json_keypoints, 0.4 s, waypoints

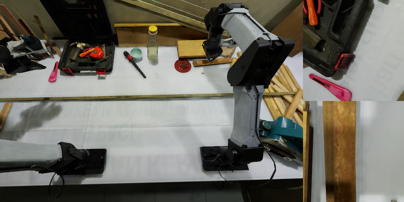R 511 -343 70, 5 -35 -94, -100 -9 -2, 40. L 369 459 204, 45 -13 -88, -84 -38 -38, 35. Camera 63 10 539, 36 -1 -93, -2 -100 0
{"right": {"points": [504.9, -301.2, 182.2, 541.0, -339.8, 70.4, 481.7, -345.4, 69.1]}, "left": {"points": [314.1, 474.3, 309.3, 345.2, 448.3, 193.1, 391.8, 469.4, 214.0]}}

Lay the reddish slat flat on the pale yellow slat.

{"right": {"points": [456.5, -299.5, 237.4, 493.9, -337.7, 125.8, 433.5, -342.9, 123.8]}, "left": {"points": [314.0, 474.3, 309.3, 344.9, 448.1, 192.9, 392.1, 469.5, 214.1]}}
